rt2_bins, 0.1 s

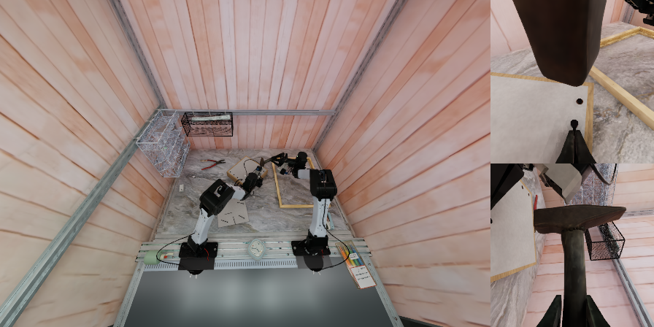R 502 -141 170, 25 97 2, 8 -4 100, 21. L 442 -56 69, 79 -50 -35, -53 -85 0, 1. Camera -114 66 878, 63 -2 -77, -2 -100 1

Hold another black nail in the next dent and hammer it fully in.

0 127 128 127 128 128 128 255 127 128 130 128 128 127 219
